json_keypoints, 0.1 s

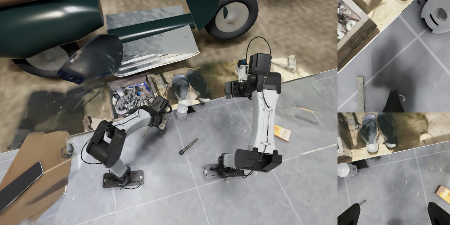R 274 -297 306, 47 -1 -88, -1 -100 0, 92. L 276 48 52, 28 -17 -94, -52 -86 0, 0. Camera -165 27 973, 48 -3 -88, -8 -100 -1
{"right": {"points": [218.3, -295.6, 412.3, 275.0, -240.6, 306.0, 273.9, -352.8, 306.5]}, "left": {"points": [241.9, 68.6, 165.6, 270.9, 39.8, 52.4, 281.2, 56.9, 52.4]}}

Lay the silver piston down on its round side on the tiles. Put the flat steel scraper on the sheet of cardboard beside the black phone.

{"right": {"points": [226.4, -283.2, 404.0, 278.9, -227.8, 295.7, 278.8, -340.0, 296.4]}, "left": {"points": [237.3, 82.7, 166.7, 262.2, 47.4, 53.4, 280.4, 77.3, 53.5]}}
